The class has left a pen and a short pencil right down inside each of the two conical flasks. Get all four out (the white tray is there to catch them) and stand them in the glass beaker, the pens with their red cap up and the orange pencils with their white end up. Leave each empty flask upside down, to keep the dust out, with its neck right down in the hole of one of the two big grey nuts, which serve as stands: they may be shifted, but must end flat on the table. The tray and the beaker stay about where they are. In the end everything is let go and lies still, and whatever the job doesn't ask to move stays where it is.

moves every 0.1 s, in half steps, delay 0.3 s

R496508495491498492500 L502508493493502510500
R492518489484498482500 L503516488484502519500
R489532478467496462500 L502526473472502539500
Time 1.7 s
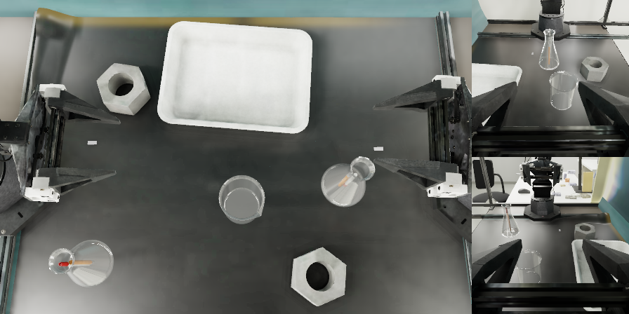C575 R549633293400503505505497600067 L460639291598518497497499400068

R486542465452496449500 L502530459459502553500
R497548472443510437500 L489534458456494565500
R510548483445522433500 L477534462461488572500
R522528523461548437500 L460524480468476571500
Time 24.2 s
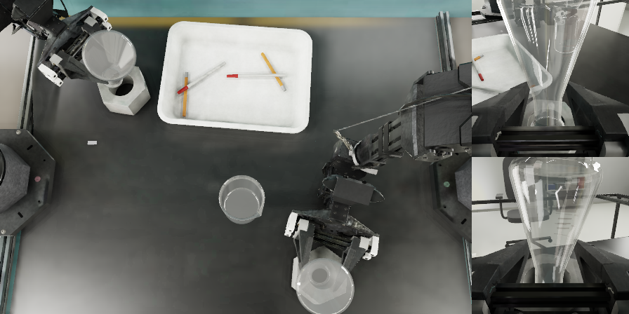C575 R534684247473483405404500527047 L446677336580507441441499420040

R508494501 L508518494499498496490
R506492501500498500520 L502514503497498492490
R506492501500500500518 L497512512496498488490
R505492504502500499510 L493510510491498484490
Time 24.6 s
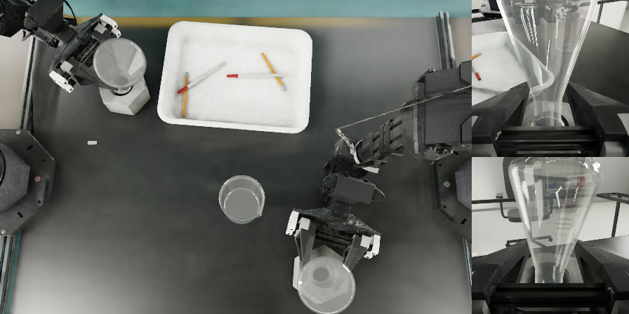C575 R535684247473484405404500527049 L449680335581507441441500419040

R505492506 L488510511490498483490
R507490522508500497500 L490506507492500486490
R512490536514500495500 L491504504493500490490
R514484559522500493500 L495502504496500495490
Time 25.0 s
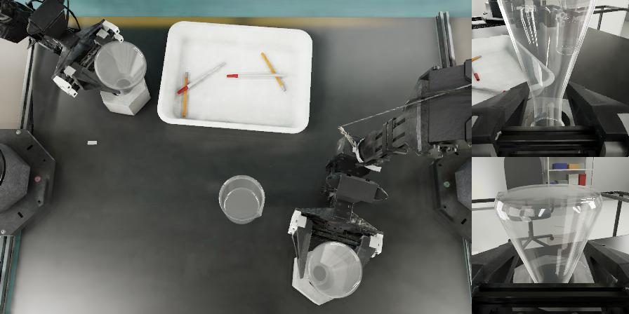C575 R536684247474485405404500527067 L449682335581499441441499419040

R521484574527500490500 L494500502
R502484593534508482500 L495498504
R486488605539516476500 L496500501
R465496614542526463500 L496498501
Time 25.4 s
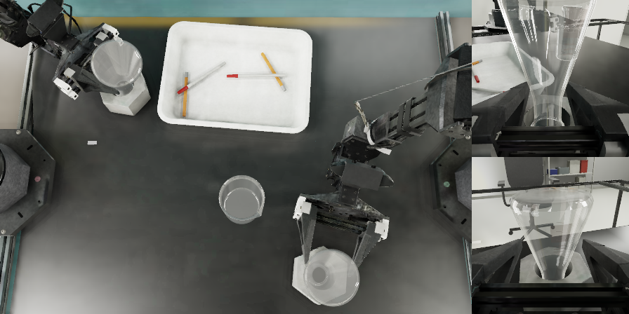C575 R538681257474498404404502526067 L448683335581492442442498419040

R449504618542532456500 L497498502
R435506623544538452500 L497498502
R430504627544540452500 L497498502
R429502628545540454480
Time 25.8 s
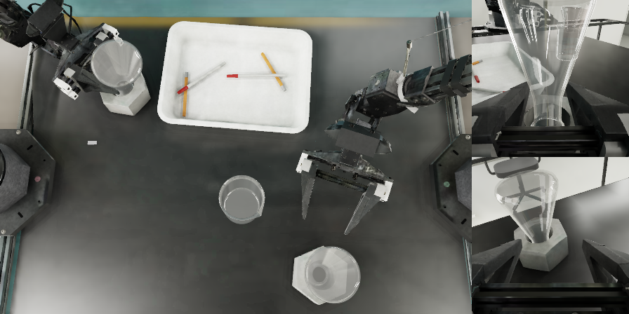C575 R535679276464528411411517541067 L448683335581492442442498419040

R428502631547540452479 L500498503
R426502628547538452472
R423504625546536451483
R424506622546536451490
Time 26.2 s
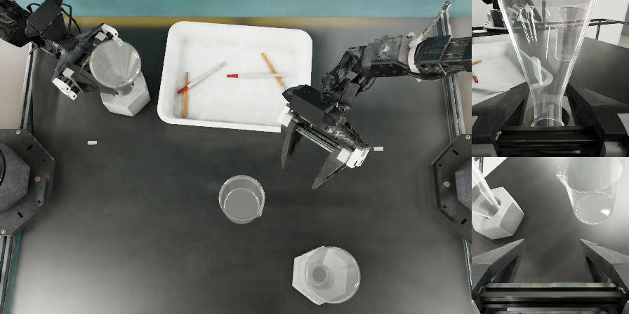C575 R526681297461562432433531568048 L448683335581492441441498419040

R424506619546534451500
R424502622546534451500
R425498623546534451500
R428496621544532452500
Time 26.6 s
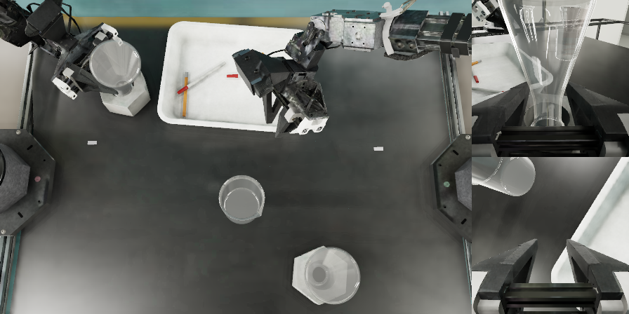C575 R515681319474589462465528589030 L448683335581492442441498419040

R432494616541530454500
R447492589532522466500
R461490564524516479500
R471486532514506492500
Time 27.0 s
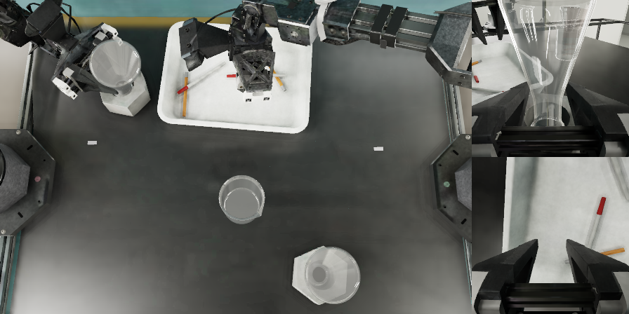C575 R504682339500599489494511599030 L448683335581492442441499419040

R477484510508502501500
R480484500504500505500
R480484497505498506500
R482484496503498508500
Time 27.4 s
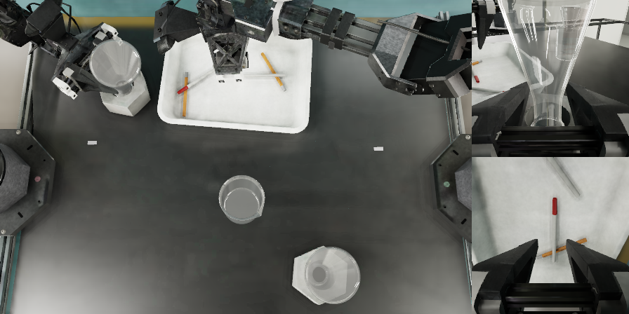C575 R501682347512599497502503600030 L448683335581492442441499419040

R482484496503498508500
R485484496502498506500
R489486498
R494492499
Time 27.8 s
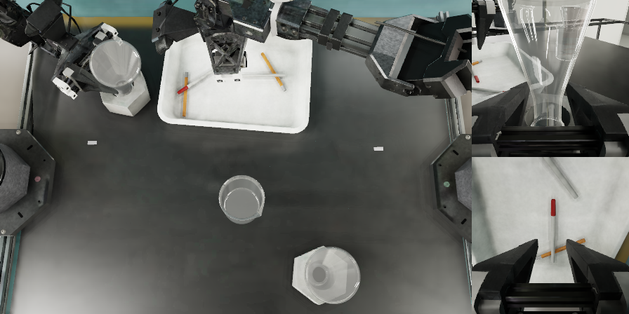C575 R500682347511599498501502600030 L448683335581492442441499419040

R500496500
hold
hold
hold
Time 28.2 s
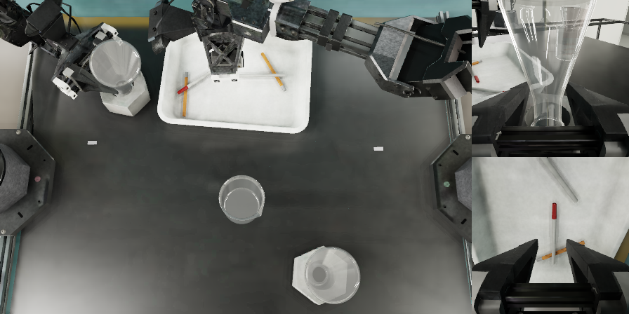C575 R499681347509600499501501600030 L448683335581492442441499419039

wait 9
R507518502499498498500 L497500502
R515534506499494498500 L497498502
R520568510499492498500 L495498504499500498514
R522592513500492497500 L492498506
R518590514 L492498506
R513582510 L490500507499500498492
R510568507 L495500506
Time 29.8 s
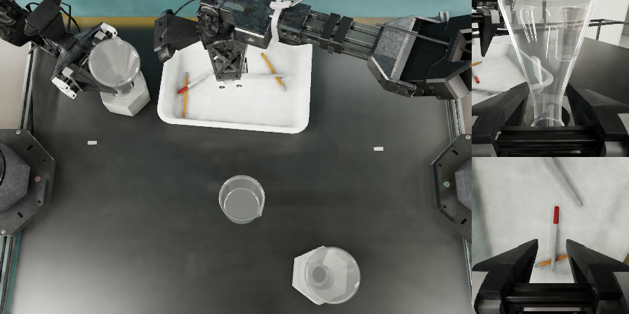C575 R501690347510600499496502600030 L447683335581491442441499419050

R511556502496498495500 L495502504
R511542502496498495491 L495504504500500500504
R511534504498500494491 L497504502
R511530504498502494491 L498504504498500501516
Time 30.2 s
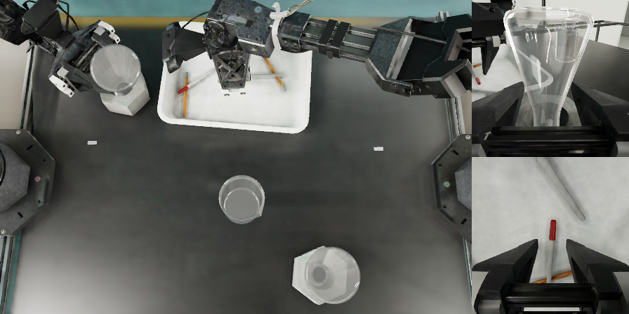C575 R502697348509600500495501600030 L446682336580491441441499419052

R511528504498502494495 L498504504498498501514
R510526503498502494493 L494502505500500503508
R510524503498500494495 L490498507502500506500
R508522504498500497484 L477494512504496512500
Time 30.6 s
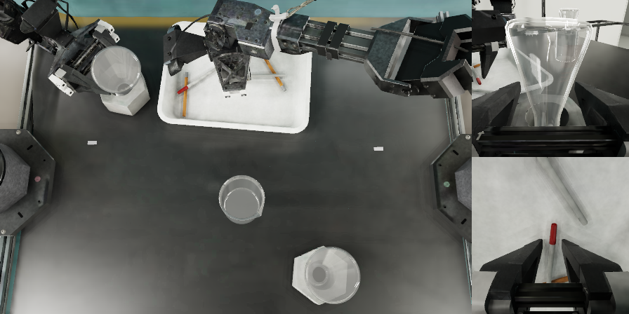C575 R502698348509600500494501600018 L446682336580491441441500419066

R508520504498502497486 L466490518509492518500
R508516504498502497495 L448482531512482526500
R508516501 L436476541516474531500
R502500503499502498500 L439452535514472532500
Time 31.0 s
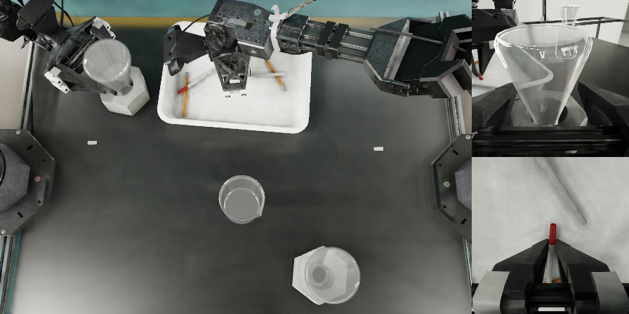C575 R502699348509600500494501600005 L442682339582497443443498418067

R498486504500502500496 L448430524510472533500
R498458504500500503496 L470400507505474534500
R496432501 L485382496501476534500
R492400479498496514496 L505372494502472539500
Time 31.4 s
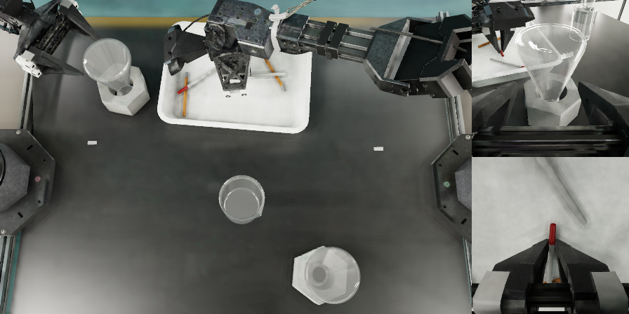C575 R502698348510599499495501600005 L432674346589517457457495410067

R489376456497492522496 L520372493504468545500
R487368430492490533496 L538392494505462554482
R486372411488486541496 L555412494504458559482
R481378394487484550496 L575456494503456560471
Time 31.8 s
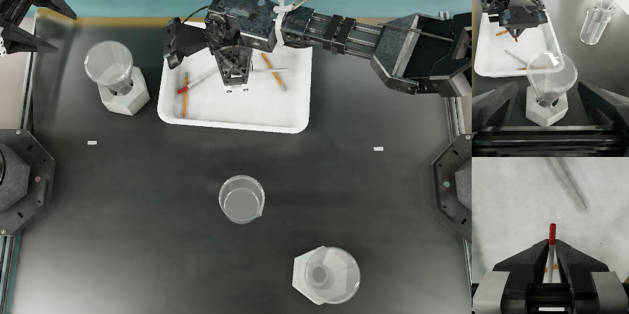C575 R503687346506600497494503600005 L430652345588539473478484404067

R482386389486484555496 L586488495505454561480
R483394380484482559496 L598534497506458558488
R483402378483482560496 L604562499507464552500
R483414370481482562496 L604586502506470545500
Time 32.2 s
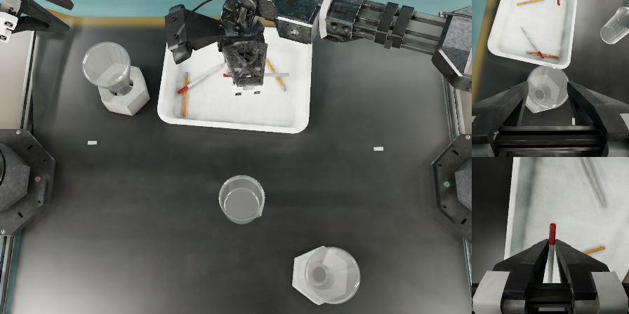C575 R501667330480597489484508598005 L440644343569572493514478404033

R483424363481482564496 L601596505507474542500
R482442356479482568496 L596604505506478535500
R482456356476482568496 L594610505507482530500
R481478362475484566496 L586608505505486524500
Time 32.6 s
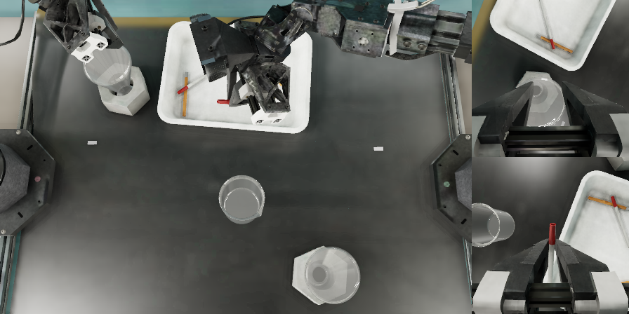C575 R500653310448582475468508594005 L456658341543590505541486410031

R482496376473488558496 L581604505506490521500
R488504417479496538496 L556562505506496511500
R491510442481500524496 L542540503505498504500
R490510453483498520496 L538528507504498502500
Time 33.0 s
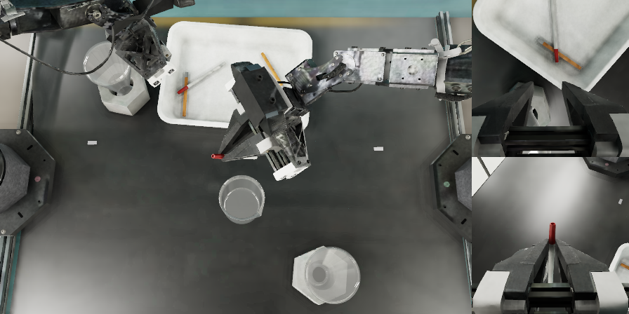C575 R497649286425551458451500587005 L469678341524597509554495416031

R492514466488498511496 L532520506
R495516476491498502496 L526506501
R498518487493500498496 L520496503505502496500
R498516494495500496496 L518496501504502495500
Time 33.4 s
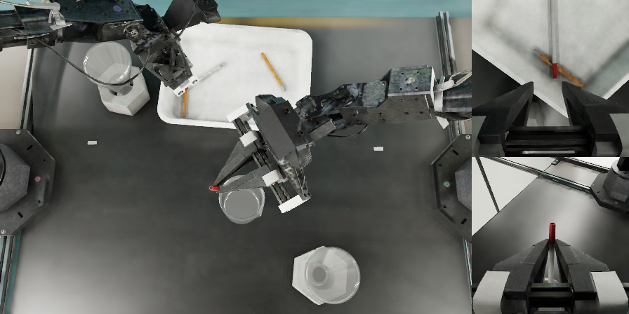C575 R495649278418535454450498587005 L473685341519598510556498417031

R500518493496498495496 L518496501504502495500
R498516491 L514498499
R500514493 L507498500
R500506493 L504498502
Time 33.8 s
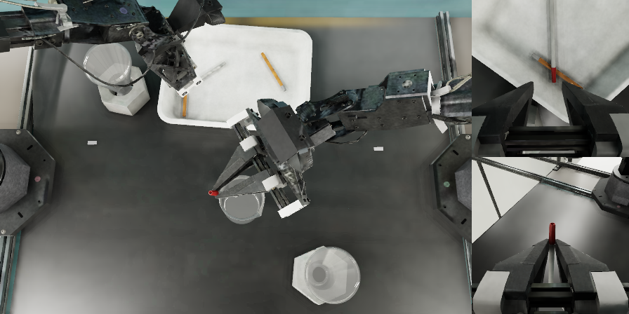C575 R495649278418534454451499587005 L474685342520597511556498417031

hold
hold
hold
hold
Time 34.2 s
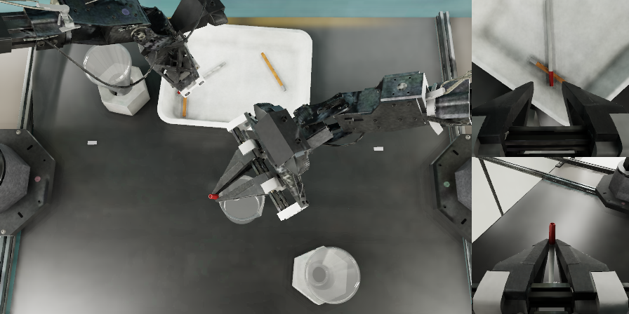C575 R495651277419535453450500587005 L475685342521597512556498417031

hold
R503512508 L500520500501496502494
R505524514500502500496 L503540500500494503494
R512554516 L507572500498492504490
R517576522 L506596501498490504493
R522592523 L502594499500494503495
R522594523 L496582498
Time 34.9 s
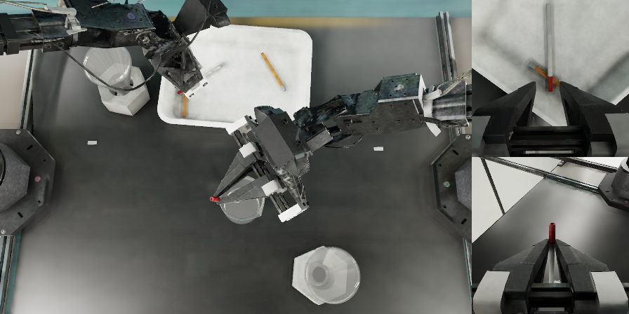C575 R496655277419535452449501586005 L477690342520597513559499419022

R520582520 L493554498
R519570518 L489538496
R514546515 L485532494
R510532510 L484532492496500505500
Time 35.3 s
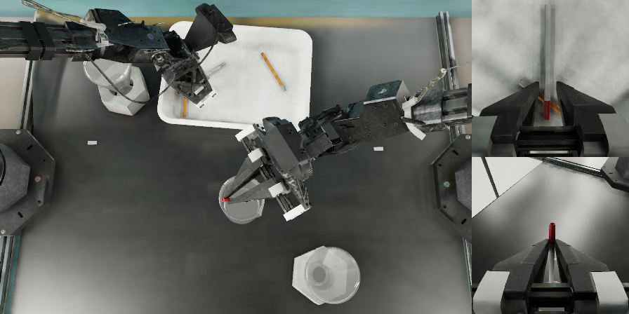C575 R500670279419535452449501586005 L479702343521597514561499420018

R506514508 L483532490495500506500
R506506508 L481530492496500508500
R505502506500500500515 L480530490496500508500
R503502508500502500515 L478530491496500508500
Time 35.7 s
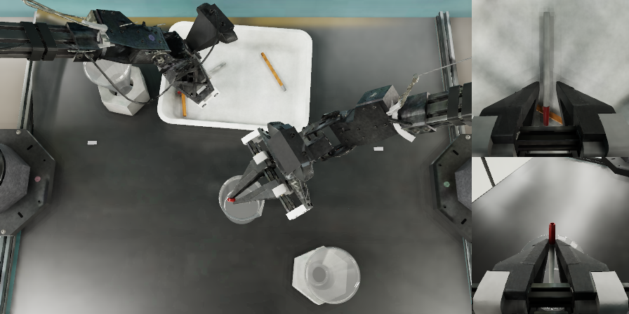C575 R501676280419535453450502587005 L480702344522596515560498420018

R503502508501500502511 L480530490496500508483
R503502508 L480530490496500508483
R512490509 L476528488494498509493
R517476512498502501500 L478526487494498509500
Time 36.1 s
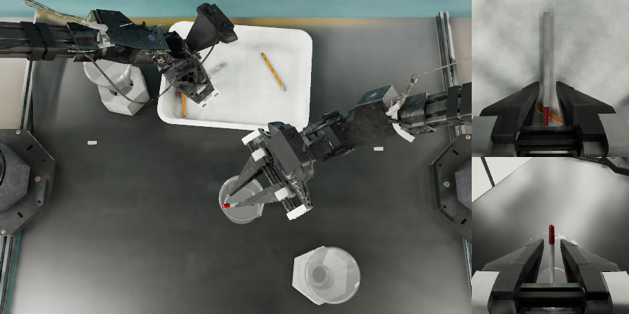C575 R501676280419534453450502587019 L480702344522596515560499420008

R538462524504496499500 L480514490495500506500
R557456533510490497500 L484502492496500505500
R570466550530476493500 L487476492496500505497
R575478564544464489500 L490450490495500504497
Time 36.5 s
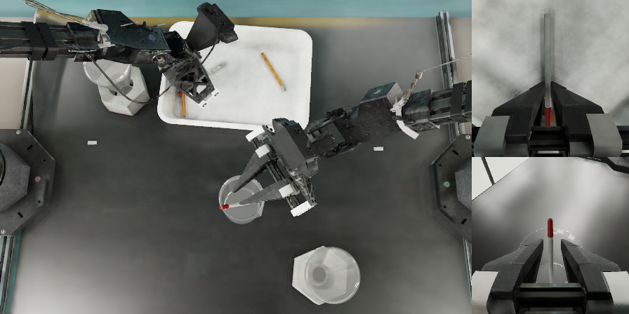C575 R504675282420536452449502586019 L480702344522596515560499420004

R574496569555454484500 L502412479487488500497
R569504573560448480500 L514384469482478496497
R561512575563446478500 L523376448468464494497
R552516576562446476500 L529376428458456494497
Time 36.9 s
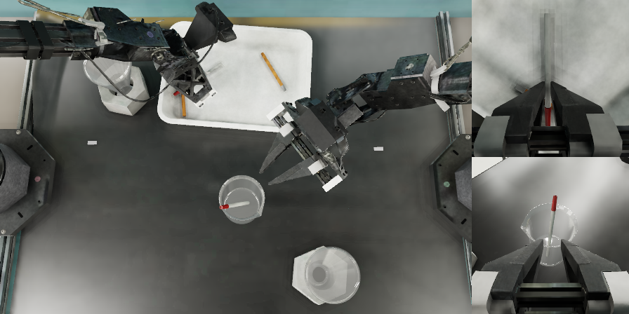C575 R517672292433552447434490574019 L478697342519598512562497422004

R538514574563446478509 L532384416451448494497
R529512573563446478509 L533390410448446494497
R521514574562444476508 L535400406445444493497
R512514576562444476500 L535406406444444492497
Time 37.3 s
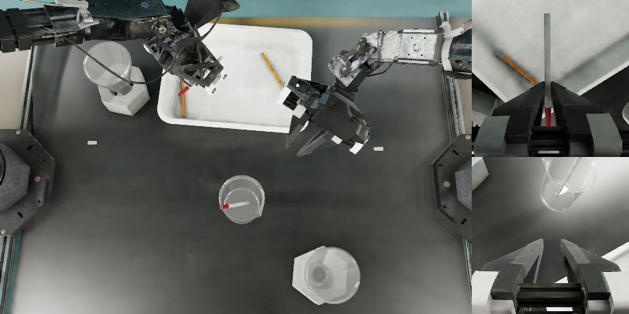C575 R527674305460579453411480541022 L483678331519598494581481445004

R499512576563444478500 L532420406442444493497
R492512576563444478500 L529430406444444495497
R479510576562444479500 L531440404444444495497
R470510577562444479500 L531446404445444493497
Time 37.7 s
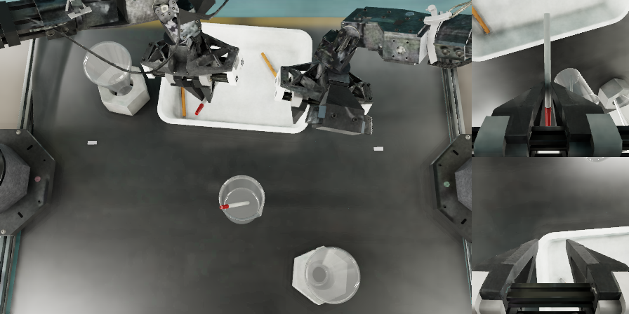C575 R530676318487596477401487503030 L490664316528591471594467489004

R461510574560446480500 L529460406444442495497
R453510568557448480500 L531466407444442495497
R458506551544460485500 L531478407444440495497
R465502536532470489500 L529488408444440495497
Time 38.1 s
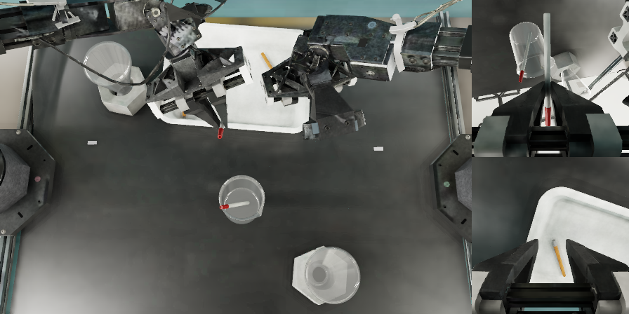C575 R527679330504599511405507469030 L497656300545578456588469535004

R474496522518482497500 L528500414445444493497
R480494510508490501500 L529510421448446494497
R482490503505494504500 L523512440460456497497
R484490502504494505500 L516510458469468498497
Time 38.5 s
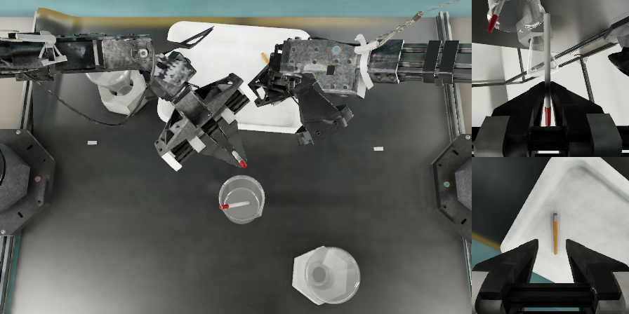C575 R523681336510595531414524455030 L504654285564561453568484572004

R483490500502494503500 L506504481482482499497
R486490498502496503500 L498506494491492502497
R489492498 L496506501
R493496498 L493506500
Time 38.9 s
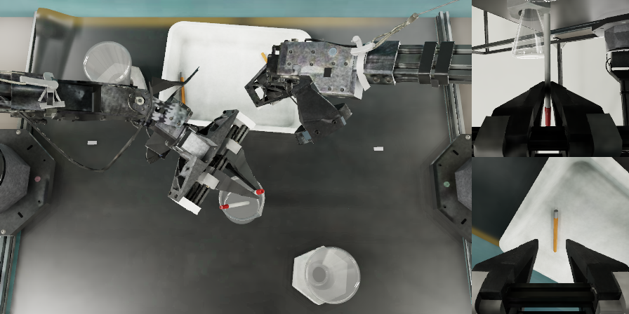C575 R522681336509594532414524454030 L509655276575550457551497586004

R496496501 L493506500
L493506500
R500496503 L496504501
hold
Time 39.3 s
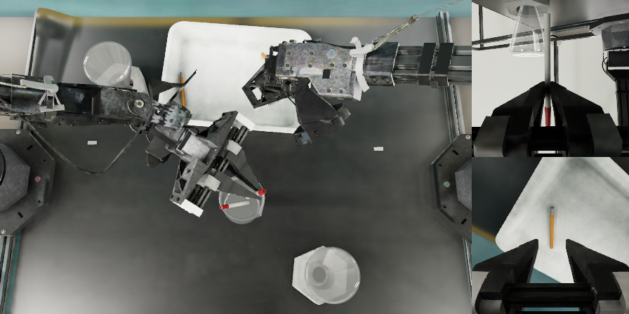C575 R521680336508594533415524453030 L509655276576550458550498587004

hold
hold
hold
hold
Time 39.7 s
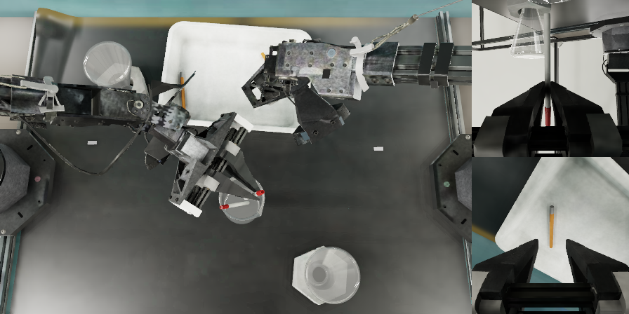C575 R520680336508594533415523453030 L508656276575550458550499587004

R507518512500502500500 L508494511500498497497
R516538525499506498500 L517492520
R519572536499506496500 L511524524
R524598542498508494500 L505556526
R518596531499504496500 L492590523
R518586517 L482604519496498505497
R515562506 L481594514496498505497
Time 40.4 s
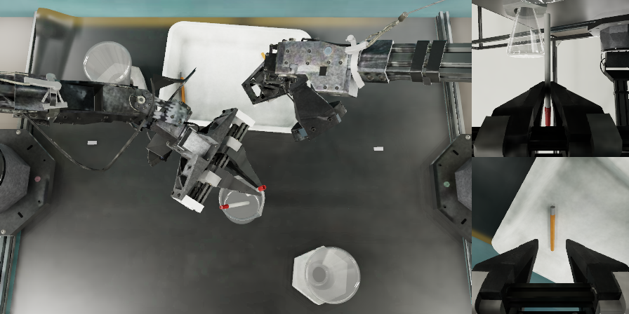C575 R521688341508594533414523455030 L509658279576549458550497587004

R513544500 L484580512496498505497
R514528499499502496491 L489556508
R516524498498502494491 L492540506
R516522498498502494491 L495524504
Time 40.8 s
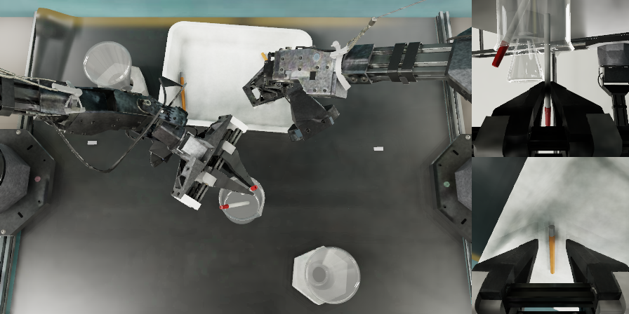C575 R521698343507594533413522455030 L507673281576549458550497587004

R519520498498502494495 L497516502
R519520498498502494493 L497512502500500503516
R520520500497502492495 L497512502500500503516
R517516500498502494484 L497512502501500502512
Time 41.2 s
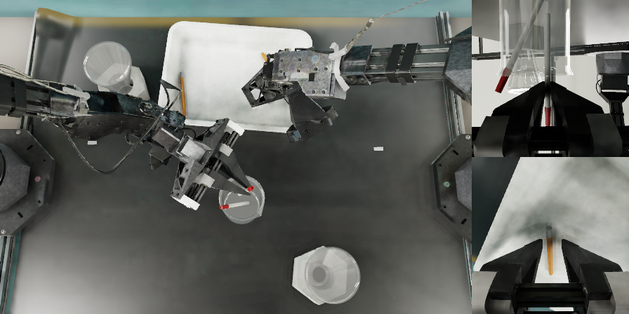C575 R520698343506594533413522456018 L506676282576549458549499587004

R520518500497502492486 L497512502
R516512501 L492494506
R516512501 L484478509497498500500
R512500503498500497500 L473460520505506494500
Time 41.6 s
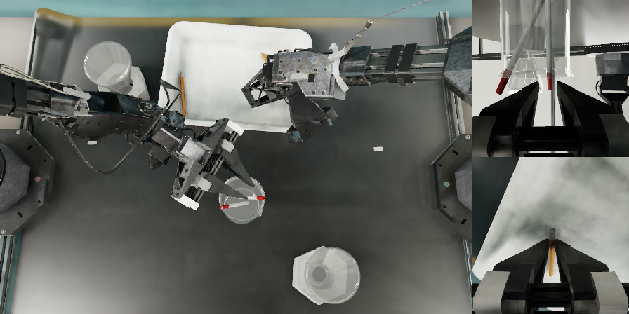C575 R520698343507594534413522456005 L506677282576549458549499587019

R510490503 L464448529512514489500
R507466502499502498496 L471458542529532476500
R504440502498504501496 L479474548544548465500
R504414482489512508496 L484488552555560457500
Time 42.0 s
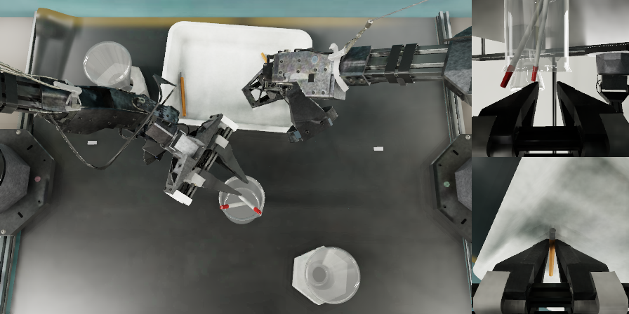C575 R521698343508594533414523455005 L501673285575550456552496585019

R501394462479518516496 L488496554558566454500
R509402431464534519496 L487506552560570453500
R516414408453546520496 L488508554560570453500
R507422392447552522496 L488508554558572454500
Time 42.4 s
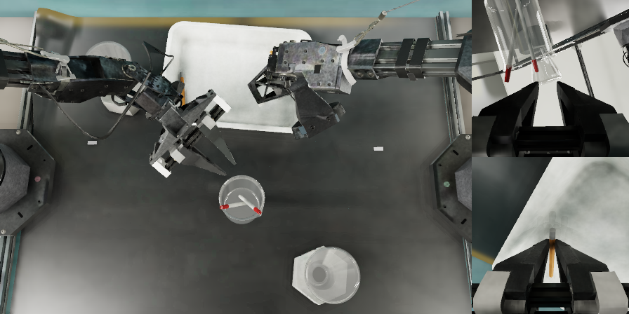C575 R525690340511596525411521460005 L497671293570547446572458556019

R496424388442554523496 L487508557558572454500
R479424386441554524496 L486508558555574454500
R471422387441554524496 L486510558555576454500
R457422385441552524496 L485510561552578453509
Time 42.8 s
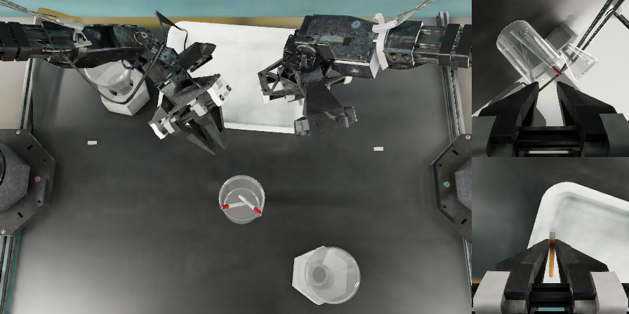C575 R528679325504600493401503486005 L493674302556551435568427502019

R447422382441552524496 L485508561551580455509
R435420383442552523496 L485508564548582457507
R425420383444552525496 L485508566546582458500
R415422386444550525496 L485508566542586459500
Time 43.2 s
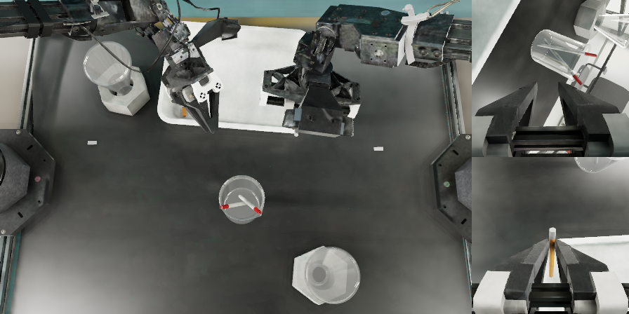C575 R524670307485590460403493521005 L488677311538559429533419451027

R409422391444548525496 L485508566540588460500
R403426403450544523496 L484506572535590464500
R400430413454540522496 L484506572532592466500
R418442434466530518496 L482508573526596471500
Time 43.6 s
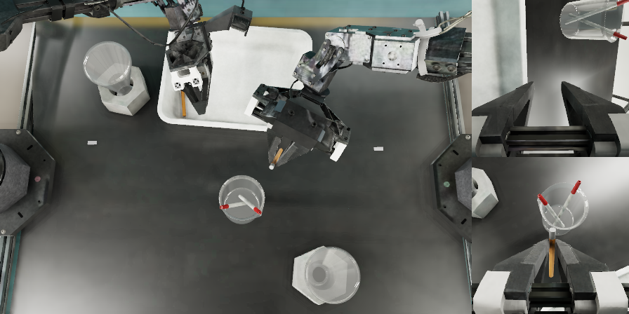C575 R512661289460571442415496553005 L484680323516570431480433428029

R438456454475522514496 L482508576522598473500
R461466474487512510496 L482508573517594480500
R476470485493506508496 L483508568512592483500
R486476491496502505496 L487506550507572490500
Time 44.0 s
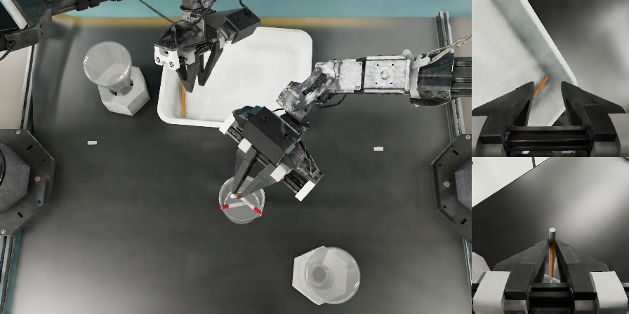C575 R500655278443554439428502569005 L480684335490579440429452448029

R487474490496500505496 L494500535505552494500
R488476491498500507496 L502494516505528496500
R488476491498500507496 L508490504503514498500
R491482492 L510488497502506496500
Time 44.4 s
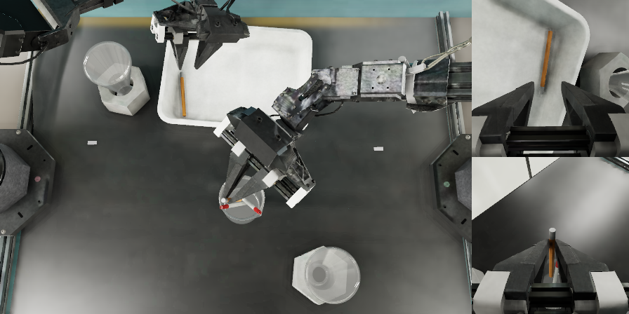C575 R499654277441553439430503571005 L475687346471582451410459484029

R495486494 L510488497502504496500
R498492497 L510488497502504496500
R498494501 L510488497501504494500
R500496500 L509490498
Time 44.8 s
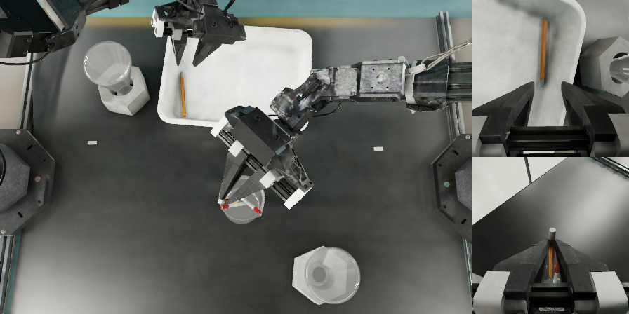C575 R497652276440551438429502571005 L475687347468582453410458487029

L507492500
L504492499
L502494499
L500496500
